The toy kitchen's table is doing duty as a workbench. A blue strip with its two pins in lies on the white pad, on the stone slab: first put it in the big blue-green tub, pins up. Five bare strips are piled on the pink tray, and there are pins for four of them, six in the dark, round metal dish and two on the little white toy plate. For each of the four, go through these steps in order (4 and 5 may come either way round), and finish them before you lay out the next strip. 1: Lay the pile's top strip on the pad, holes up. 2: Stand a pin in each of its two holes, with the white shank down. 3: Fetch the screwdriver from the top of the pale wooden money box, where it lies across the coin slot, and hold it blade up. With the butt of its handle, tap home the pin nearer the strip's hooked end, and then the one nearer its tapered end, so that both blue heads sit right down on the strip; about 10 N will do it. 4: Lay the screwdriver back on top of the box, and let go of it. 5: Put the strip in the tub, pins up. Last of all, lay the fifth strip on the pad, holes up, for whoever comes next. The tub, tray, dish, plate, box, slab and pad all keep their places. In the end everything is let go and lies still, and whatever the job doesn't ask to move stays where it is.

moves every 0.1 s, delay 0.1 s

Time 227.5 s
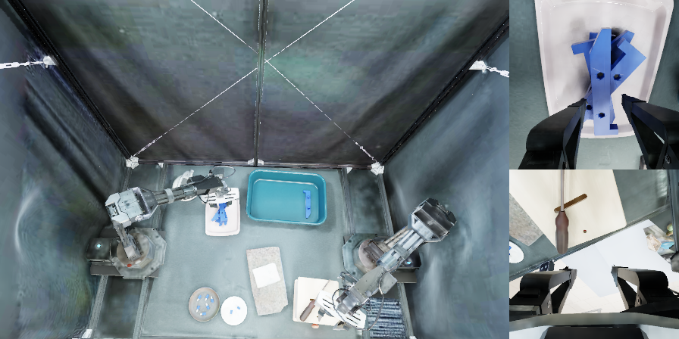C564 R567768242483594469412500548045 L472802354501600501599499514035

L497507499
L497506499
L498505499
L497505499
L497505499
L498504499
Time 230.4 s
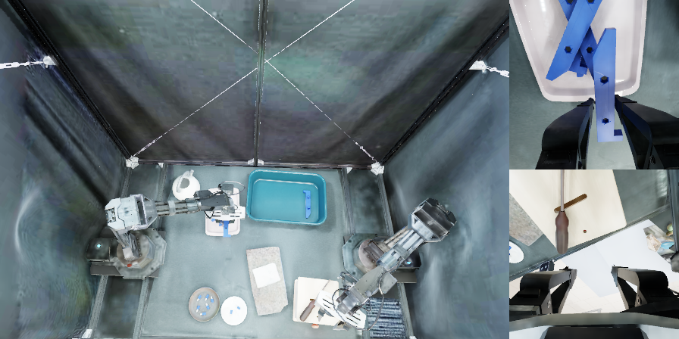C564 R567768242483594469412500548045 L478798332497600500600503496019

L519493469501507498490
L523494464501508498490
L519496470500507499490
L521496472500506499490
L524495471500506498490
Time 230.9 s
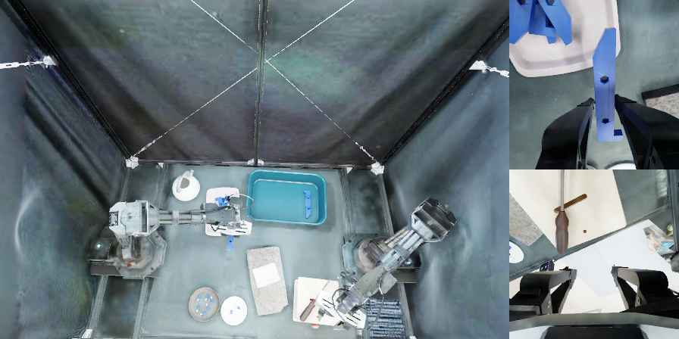C564 R567768242483594469412500548045 L485798321498600500599502487019

L527496465500508498490
L521496471500507499490
L522496472500506499490
L526497472500506499490
L530497467500508498490
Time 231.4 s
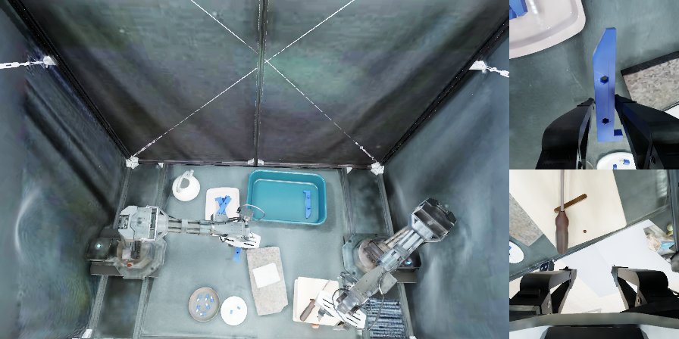C564 R567768242483594469412500548045 L494798309497600501597503477019

L523496473500507498490
L524497475500506498490
L529498474500506498490
L533499470500508498490
L524497474500507498490
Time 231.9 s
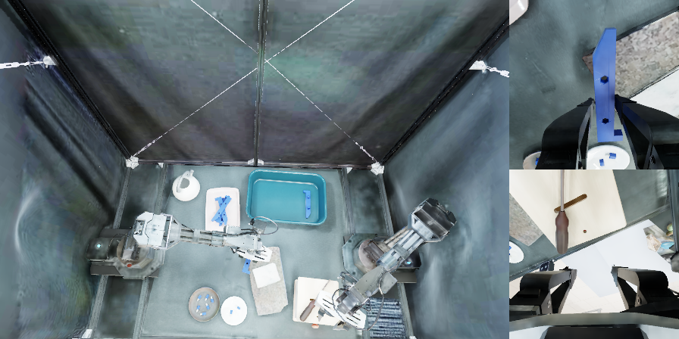C564 R567768242483594469412500548045 L505800298498600501595502468019

L526498476500507498490
L528499477499507498490
L529500478499507498490
L525498479500507498490
L518495483500505498490
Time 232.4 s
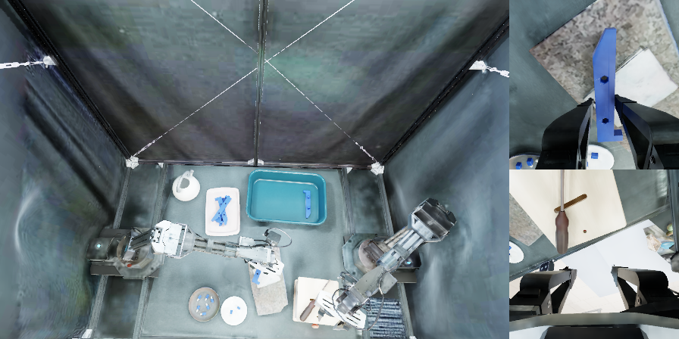C564 R567768242483594469412500548045 L515803290497600501591503459019

L514497487500504498490
L512499490499503498490
L511499492499502497490
L509498492500502497490
L508497493500501497490
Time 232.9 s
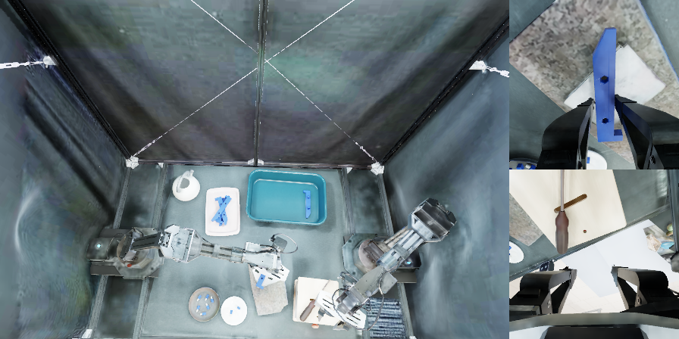C564 R567768242483594469412500548045 L518806288497600501590503456019

L506497494
L506497495499501497490
L506498496499501497490
L505498496
L504497496
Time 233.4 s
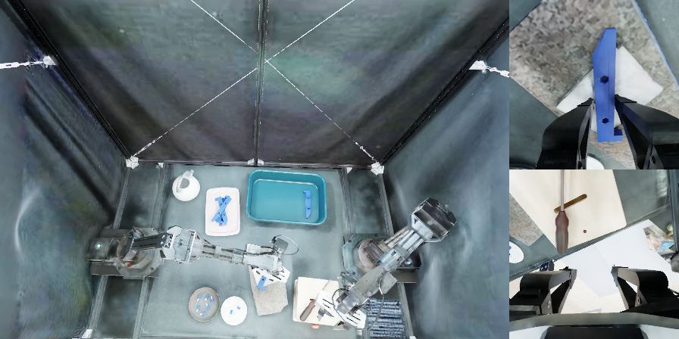C564 R567768242483594469412500548045 L519808287498600501590502456019

L502497497
L502496497
L502497497
L502497496
L502496496
L501497497
L501497497
L501497497
L501497497
L501497497
L501497497
L501497498
L501497498
L501497499
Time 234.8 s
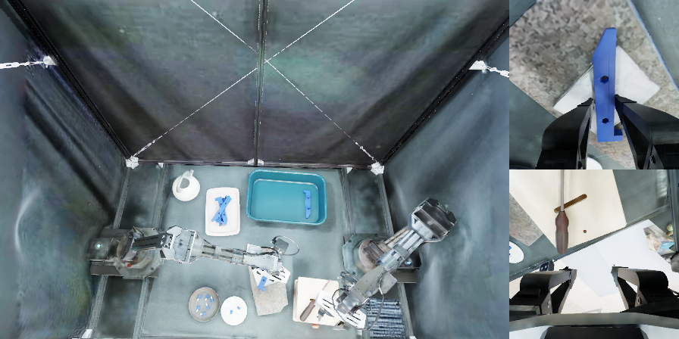C564 R567768242483594469412500548045 L520808286499600501589501455019

hold
L501498502
L501498503
L501498503
L501498503
L501499502
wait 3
L500499501501500500514
L500499501501500500514
L500499500500500500512
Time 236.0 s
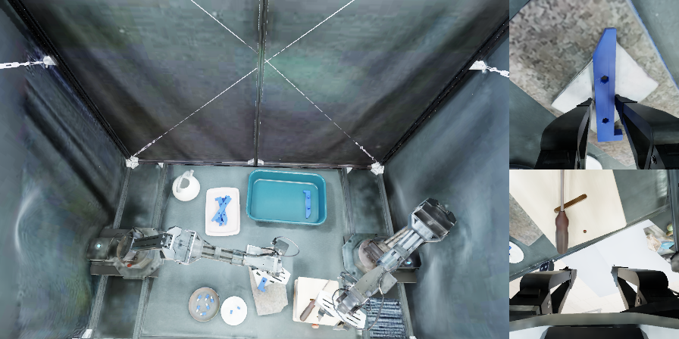C564 R567768242483594469412500548045 L520808286499600501589501455030

hold
hold
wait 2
L500493500
L500486500
L500481500
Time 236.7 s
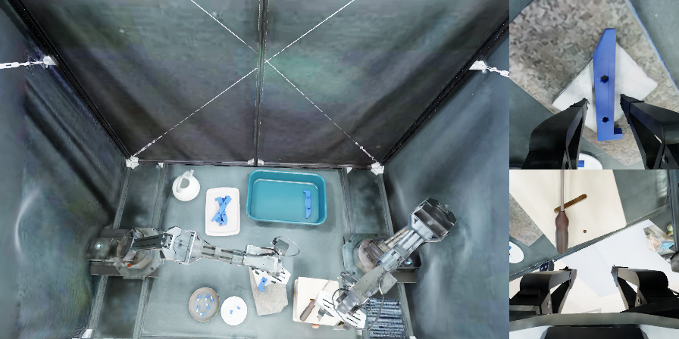C564 R567768242483594469412500548045 L520807286499600501589502455032

L501478500
L487484494498499500500
L473489488496498501500
L465495485495497502500
L462499482495497503500
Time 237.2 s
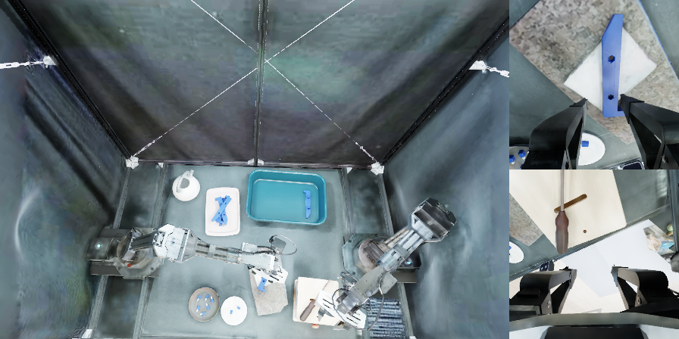C564 R567768242483594469412500548045 L514799283499600497590500457032

L459501480495497503500
L460502482495497503500
L460502482495497503486
L458504483495497504486
L459505484495497504492
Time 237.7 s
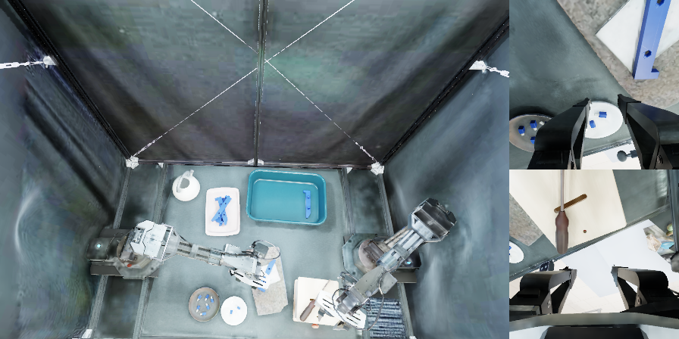C564 R567768242483594469412500548045 L498798276497599489592498461020

L458506483495498504500
L458507482495497504500
L459508483495497504500
L458510483495497504500
L457513483495497505500
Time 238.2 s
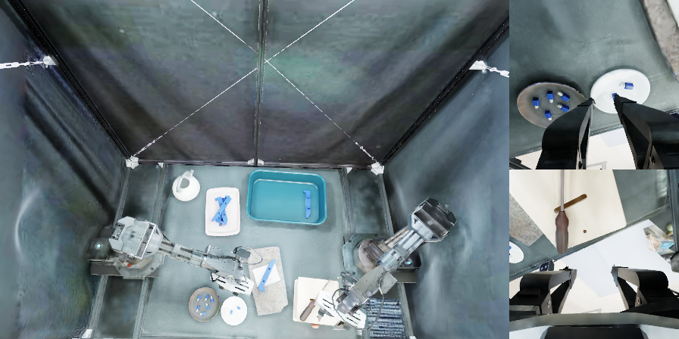C564 R567768242483594469412500548045 L483797268496598481594497465019

L459514484496497505500
L459517484496497505500
L458520485496497505500
L461520486496497505500
L471517491497498505500
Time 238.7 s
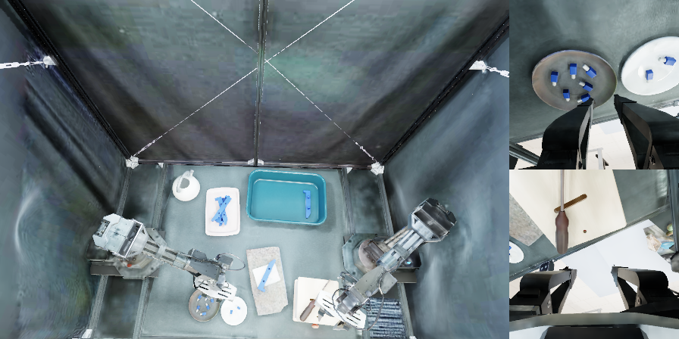C564 R567768242483594469412500548045 L468801261494596474595497469019

L475516493498498505500
L477517494498498504500
L477517494499498504500
L478516496499499504500
L481514497499499504500
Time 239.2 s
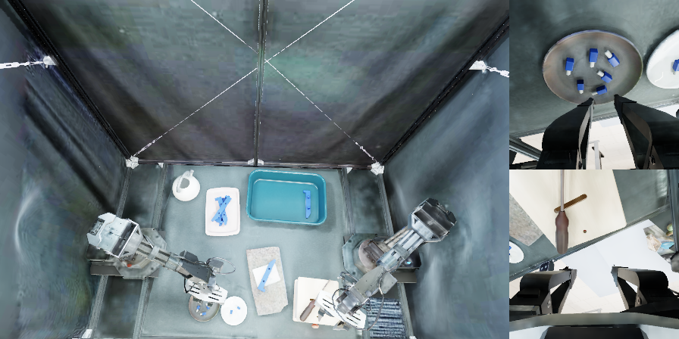C564 R567768242483594469412500548045 L461804257494595470596497472019

L483514498500499504500
L484514498500500504500
L484513498500500504500
L484513498500500504500
L485513499500500504500
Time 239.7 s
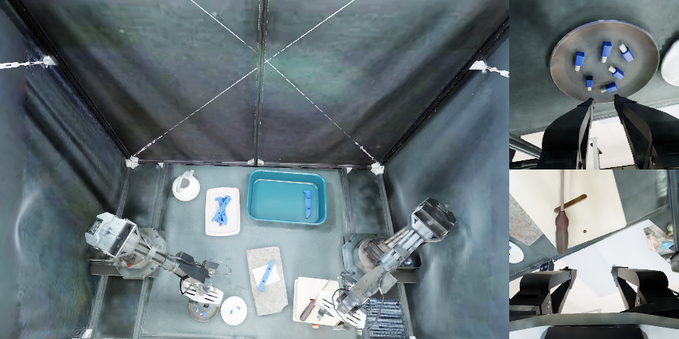C564 R567768242483594469412500548045 L458805256494594468596497473019

L487512500500500504500
L489511501501500504500
L490510501501500504500
L491510502501500504500
L491510502501500504500
L491510502501500504500
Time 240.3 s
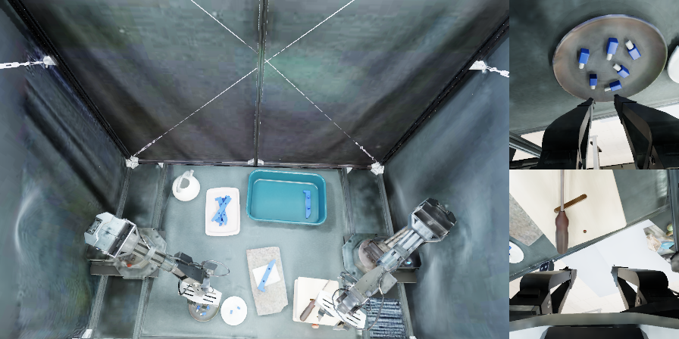C564 R567768242483594469412500548045 L456806255493594467596498474019

L493509502501500503500
L495507501
L497505501
L499503500
hold
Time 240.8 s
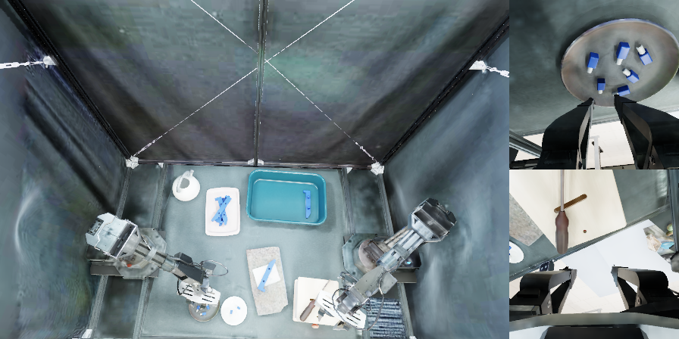C564 R567768242483594469412500548045 L455808256491594468596500474019

hold
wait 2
L499502500500503500500
L499504499500505500500
L498505498500506500500
L499505498500506500500
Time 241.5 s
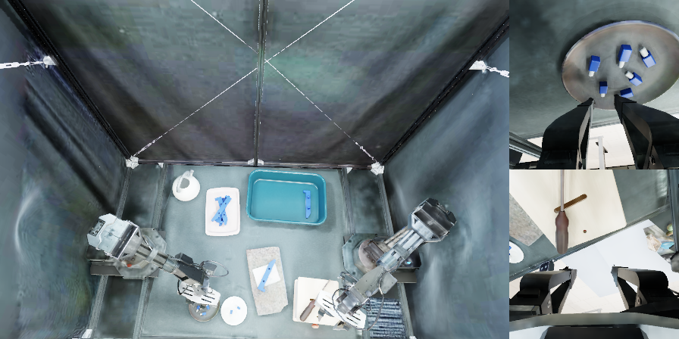C564 R567768242483594469412500548045 L454810256489594468595500469019

L500506498500504500500
L502506498
L503504498
L503505498
L502506499
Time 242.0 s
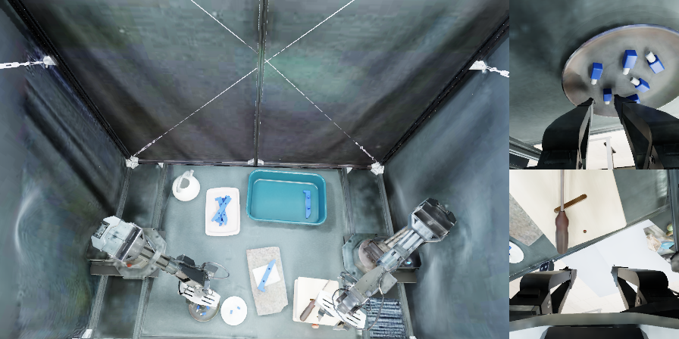C564 R567768242483594469412500548045 L453813255487594469594501466019

L502505499
L502502499
hold
hold
hold
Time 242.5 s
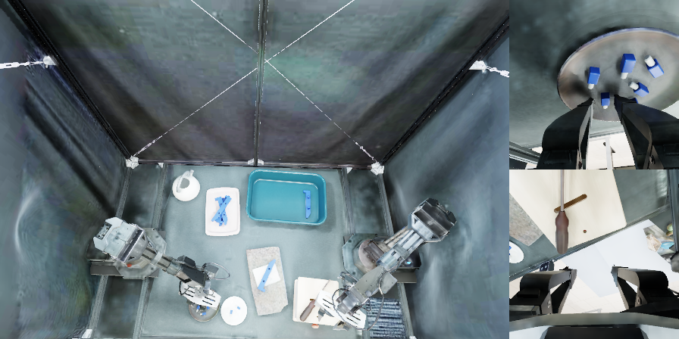C564 R567768242483594469412500548045 L454814255488594468594501466019

hold
hold
hold
L500499500
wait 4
L500499500500500500495
L500499500500500500495
L501499500500500499492
L501499500500500499493
L500499500500500500495
L500499500500501500495
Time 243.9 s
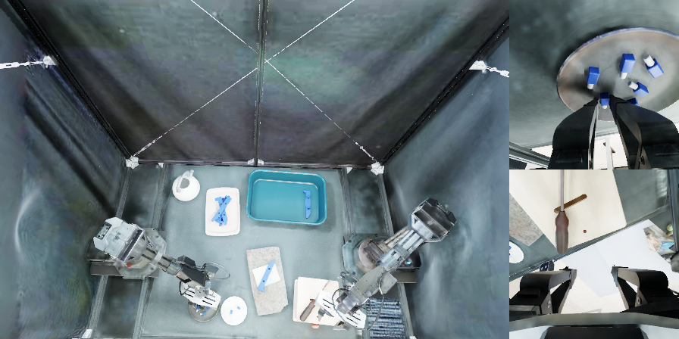C564 R567768242483594469412500548045 L454814255488594469594500466008

L500499500500500500495
L501499500500500500495
L501495500500500499505
L501490500
L502486500
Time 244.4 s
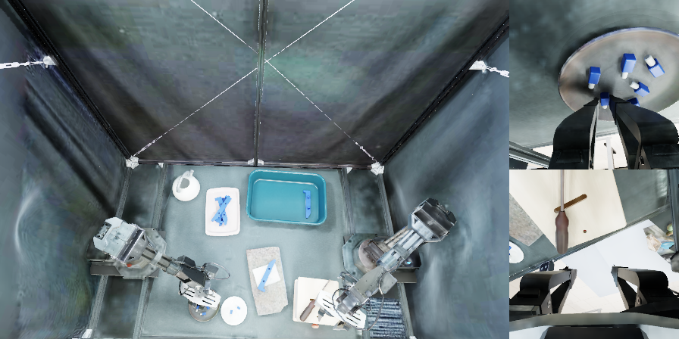C564 R567768242483594469412500548045 L454813255488594469594501465008

L501484499
L510485502499503492500
L517487506499506485500
L522487509499507480500
L521489511500507480500
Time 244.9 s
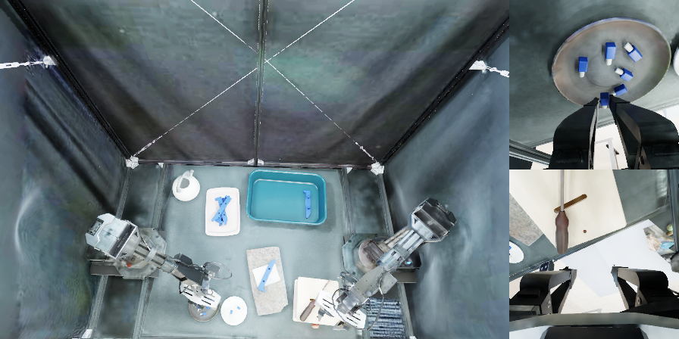C564 R567768242483594469412500548045 L458807256499595469590487459008

L521490514501507480500
L522490514502507480500
L523491515503507480500
L523492515504508480500
L524492516505508480500
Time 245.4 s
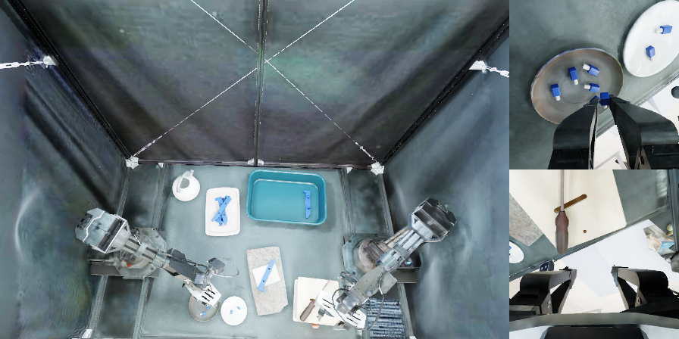C564 R567768242483594469412500548045 L467803260524592470576463447008

L524492516505508480500
L525493516506508480500
L526493517507507480500
L527494518508507481500
L529494518509508481500
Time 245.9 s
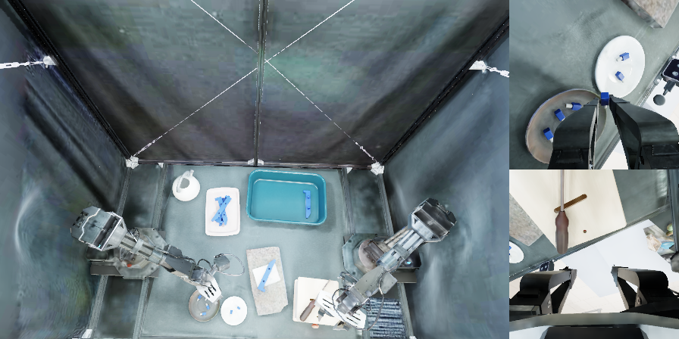C564 R567768242483594469412500548045 L478800266547585474555449434008

L530496519510508482500
L529498520511507482500
L529502520512507483500
L529503520513508484500
L529504520513508485500
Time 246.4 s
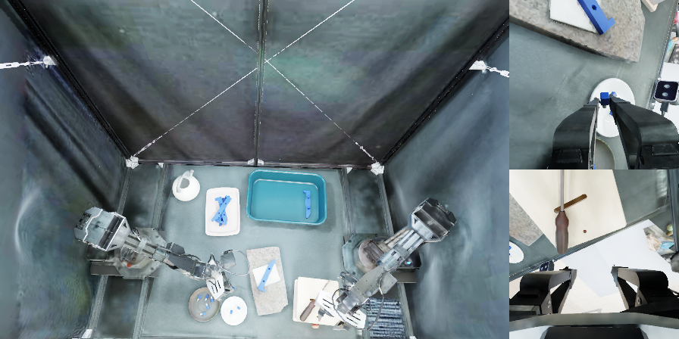C564 R567768242483594469412500548045 L491797273565573479531450419008

L530503520514507484500
L531502520514507484500
L532501519514506484500
L533500520514506484500
L534499519514506484500
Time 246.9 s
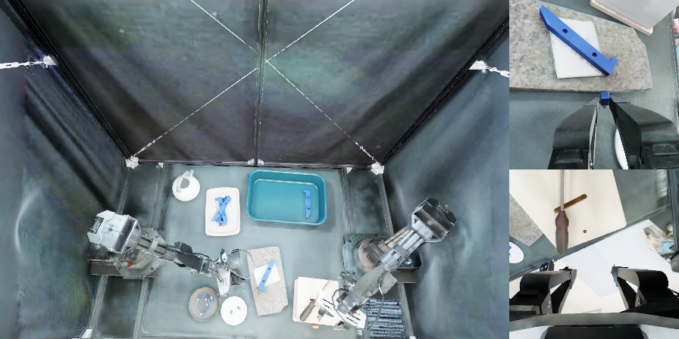C564 R567768242483594469412500548045 L503799280578561485510464407008

L534498519514506484500
L534499519515506484500
L532498519514505485500
L527498516512504487500
L523498514510503489500
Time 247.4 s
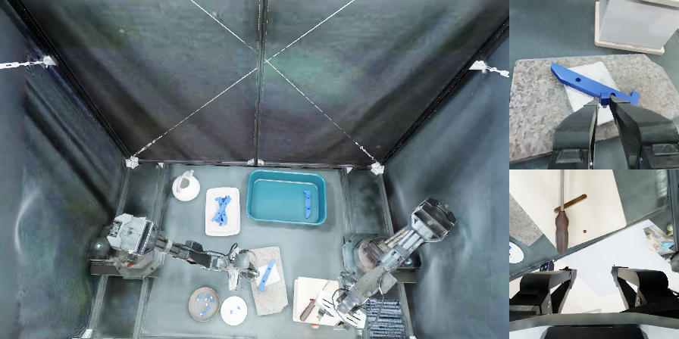C564 R567768242483594469412500548045 L515799286588547488495485401008

L516497510506501492500
L514498510505500493500
L513498509504500494500
L513498510504500494500
L512497511504500494500
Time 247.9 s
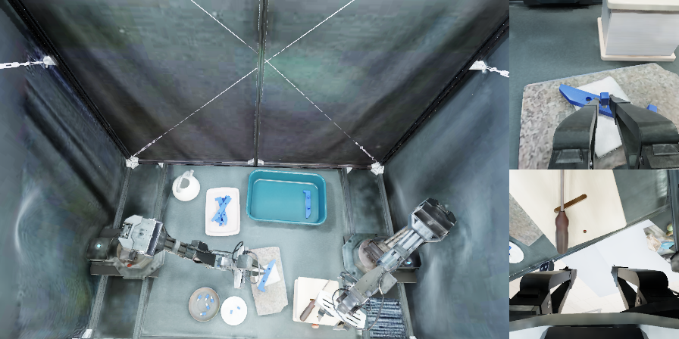C564 R567768242483594469412500548045 L520799288591540489491494401008

L511497510505501494500
L511498510504500494500
L511498509504500495500
L508497508502500496500
L506496507501499497500
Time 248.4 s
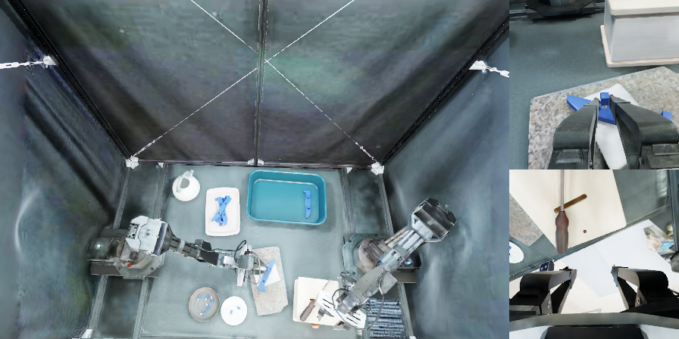C564 R567768242483594469412500548045 L523799290593535489488501401008

L505496507
L504497506
L504497505
L503498505
L503498505
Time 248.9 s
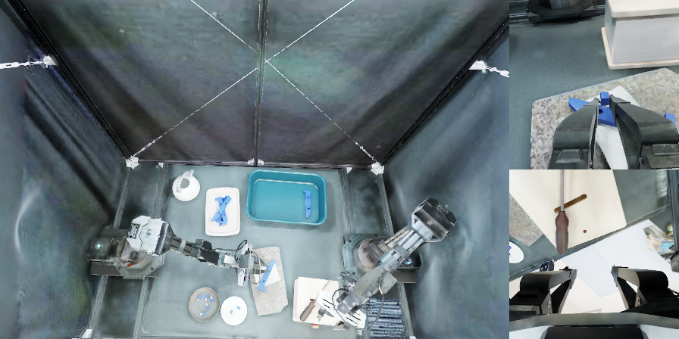C564 R567768242483594469412500548045 L524799291593534490488501401008

L502499504
L501499502
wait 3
L500502499
L500506499
L500505499
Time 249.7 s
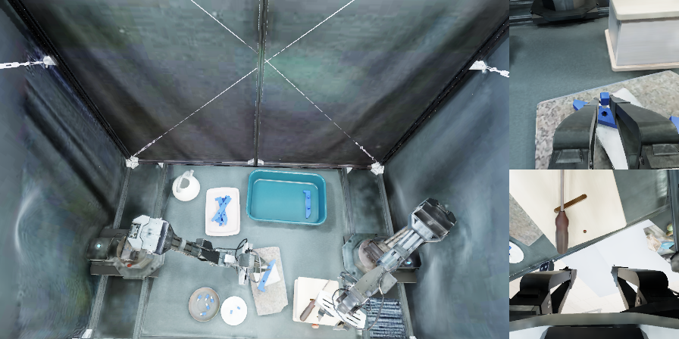C564 R567768242483594469412500548045 L524799292594534490489501401008

L500506499
L500507499
L500506499
L500503499
hold
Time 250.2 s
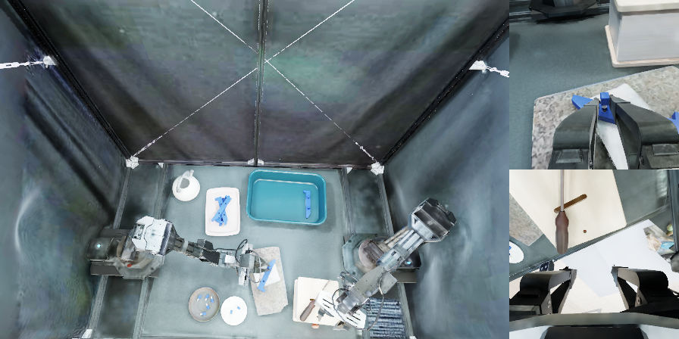C564 R567768242483594469412500548045 L524801292594534490489501401008

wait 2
L499503499
L499505498
L499506499
L499505499
L499505499
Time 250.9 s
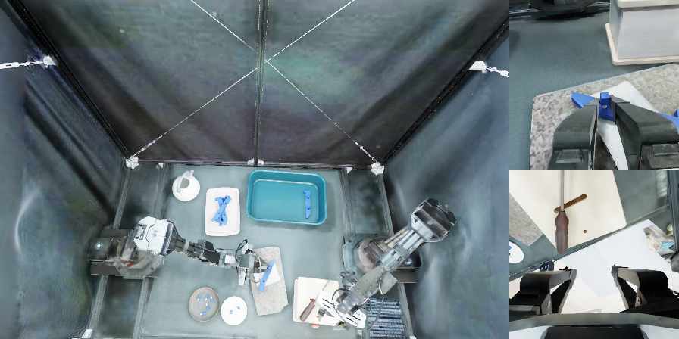C564 R567768242483594469412500548045 L524803292594534491490501401008

L499505499
L499504499
L499502499
hold
hold
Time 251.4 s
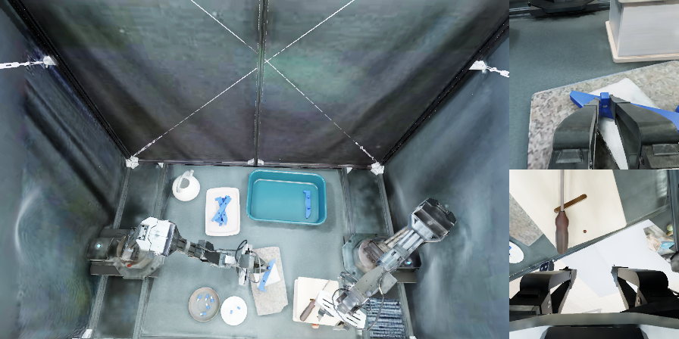C564 R567768242483594469412500548045 L524804292594533491490501401008

hold
hold
L499500499500501500514
L499500499500501500511
L500500499500500500506
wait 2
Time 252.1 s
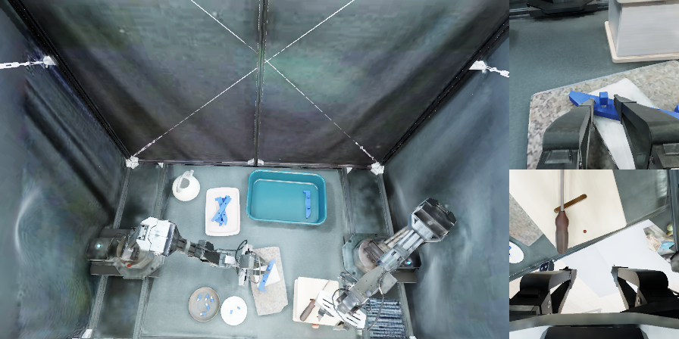C564 R567768242483594469412500548045 L524804292594533490489502401018

hold
L490492501
L481483502
L473481494497500507500
L469486484494500515500
